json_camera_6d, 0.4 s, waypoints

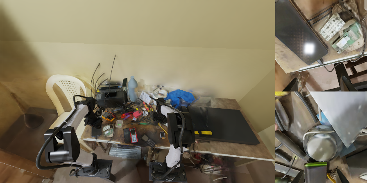R 161 238 897, -4 55 84, 98 19 -8, 42. L -299 249 786, 1 70 71, 92 28 -29, 58. Camera 845, -2 -69 -72
{"right": {"position": [0.161, 0.238, 0.897], "rotation": [0.203, -0.814, 0.544, 0.978, 0.194, -0.076], "gripper": 0.042}, "left": {"position": [-0.299, 0.249, 0.786], "rotation": [0.399, -0.657, 0.640, 0.917, 0.275, -0.289], "gripper": 0.058}}

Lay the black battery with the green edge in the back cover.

{"right": {"position": [0.156, 0.238, 0.896], "rotation": [0.202, -0.810, 0.551, 0.977, 0.206, -0.055], "gripper": 0.043}, "left": {"position": [-0.299, 0.249, 0.786], "rotation": [0.400, -0.656, 0.640, 0.917, 0.277, -0.289], "gripper": 0.058}}
